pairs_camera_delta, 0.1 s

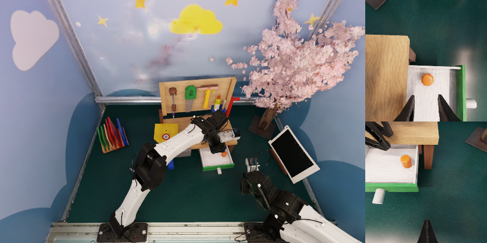R 276 239 802, -11 -18 98, 99 -8 9, 0. L 185 126 864, 50 48 72, 16 77 -62, 32. Camera 897, 1 -63 -77

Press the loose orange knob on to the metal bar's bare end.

R: position x=+0 y=+0 z=+0 rotation rx=-0.1 ry=+0.0 rz=+0.0 | L: position x=+2 y=+7 z=+2 rotation rx=-0.5 ry=-0.2 rz=+1.0 grip=+1
